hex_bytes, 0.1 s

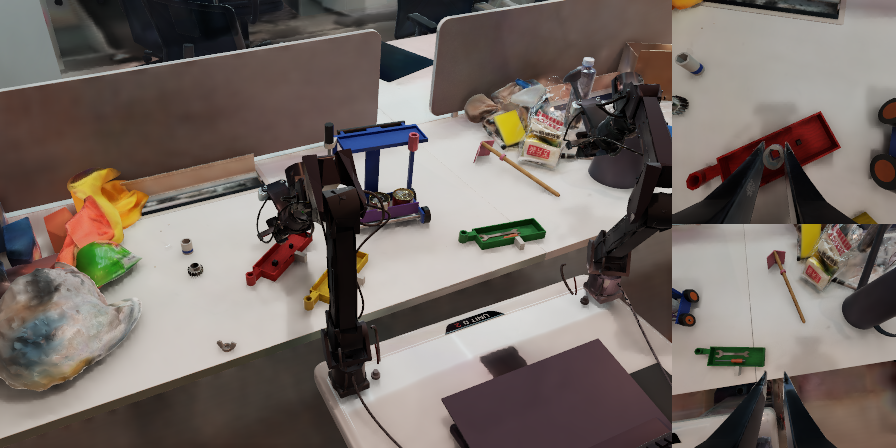R 564 704 1204, -17 82 54, 96 0 29, 17. L -129 864 1117, -40 78 48, 78 2 62, 21. Camera 930, 0 60 80, 100 0 0

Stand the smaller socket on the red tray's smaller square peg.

800800800800800800D057E183482B8088037F6F41
